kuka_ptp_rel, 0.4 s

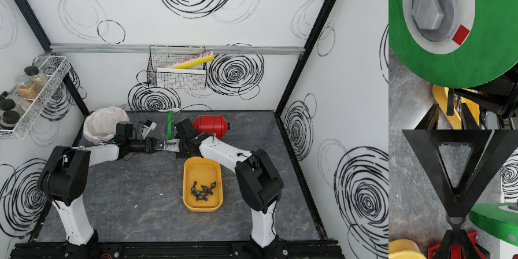R joints 37 109 81 -22 -3 -59, 397 12 136, 47 43 -77, 85 0 53, 12. L joints -13 110 62 9 61 -24, 394 64 142, 18 -94 -30, -45 -35 82, 28. Camera -133 -55 883, 64 -1 -76, -1 -100 1

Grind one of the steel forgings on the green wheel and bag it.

R: GRIP(0.0)
L: PTP_REL {A1 -0.01, A2 0.00, A3 0.00, A4 0.00, A5 0.20, A6 0.22}
L: GRIP(0.0)
